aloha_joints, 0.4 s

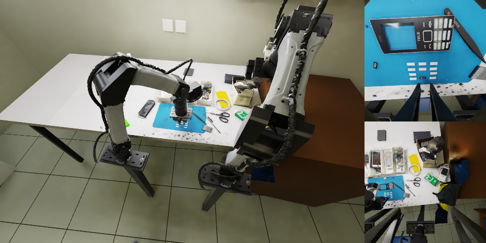R joints -13 76 99 -85 -7 -12, 272 -274 311, 47 1 -88, 0 -100 -1, 93. L joints -44 102 64 -50 0 -48, 226 8 38, 4 -4 -100, 6 -100 4, 20. Camera -231 -95 654, 60 13 -79, 22 -98 0
[-0.774, 1.773, 1.124, -0.869, 0.000, -0.840, 0.21, -0.235, 1.335, 1.725, -1.478, -0.119, -0.202, 1.00]

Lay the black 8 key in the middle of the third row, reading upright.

[-0.707, 1.676, 1.096, -0.861, -0.003, -0.304, 0.21, -0.235, 1.335, 1.725, -1.478, -0.119, -0.202, 1.00]
